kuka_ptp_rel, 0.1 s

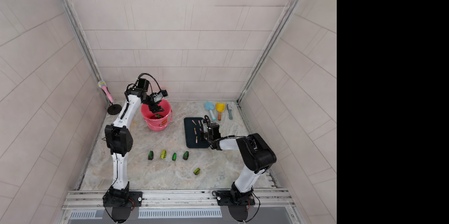R joints 17 102 40 21 3 4, 412 -193 28, 74 16 -65, -21 98 1, 22. L joints -12 123 127 -62 34 57, 488 103 233, 31 -64 -71, 95 25 18, 72. Camera -127 66 892, 65 -1 -76, -1 -100 0

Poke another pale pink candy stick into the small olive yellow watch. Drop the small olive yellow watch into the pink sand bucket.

R: PTP_REL {A1 -0.04, A2 -0.08, A3 0.00, A4 -0.07, A5 -0.03, A6 -0.02}
R: GRIP(22.1)
L: PTP_REL {A1 -1.78, A2 -0.73, A3 -0.98, A4 -2.48, A5 1.42, A6 3.63}
L: GRIP(73.0)
